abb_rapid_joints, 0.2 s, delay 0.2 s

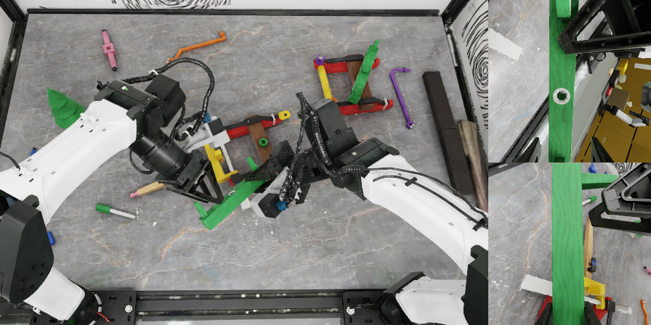R joints 31 85 51 -26 -44 -97, 226 -29 138, -5 79 -62, 64 50 58, 24. L joints -28 100 76 -74 53 8, 192 51 169, -45 -67 -59, -30 -52 80, 41. Camera -7 5 853, 36 -2 -93, -1 -100 2
T_ROB_R: MoveAbsJ [31.0,84.8,51.0,-25.5,-44.0,-97.4], vmax, fine, tool0;
T_ROB_R: g_MoveTo 23.8;
T_ROB_L: MoveAbsJ [-28.0,100.2,75.8,-74.0,53.0,7.7], vmax, fine, tool0;
T_ROB_L: g_MoveTo 41.3;

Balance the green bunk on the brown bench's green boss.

T_ROB_R: MoveAbsJ [30.7,84.4,49.6,-26.1,-46.1,-97.5], vmax, fine, tool0;
T_ROB_R: g_MoveTo 13.1;
T_ROB_L: g_MoveTo 42.2;
